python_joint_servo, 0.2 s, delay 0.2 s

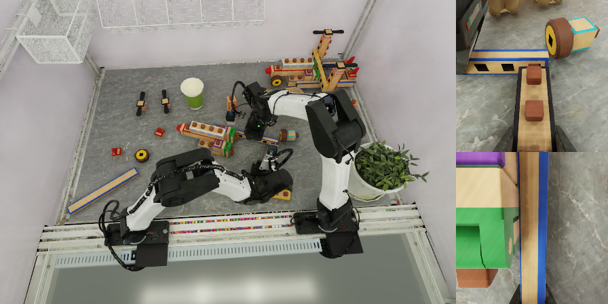R joints 28 114 74 -38 -9 -41, 341 -88 20, 10 25 -96, 94 -34 1, 16. L joints -78 127 68 15 -49 -37, 226 -147 24, 83 -30 -47, -33 -94 0, 31. Camera -163 7 844, 47 -1 -88, -6 -100 -2
right.servo_j([0.492, 1.986, 1.284, -0.660, -0.160, -0.718])
right.gripper.move(0.016)
left.servo_j([-1.353, 2.223, 1.183, 0.270, -0.858, -0.639])
left.gripper.move(0.031)

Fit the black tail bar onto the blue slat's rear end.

right.servo_j([0.492, 1.985, 1.282, -0.653, -0.163, -0.706])
right.gripper.move(0.000)
left.servo_j([-1.339, 2.224, 1.189, 0.283, -0.841, -0.623])
left.gripper.move(0.000)
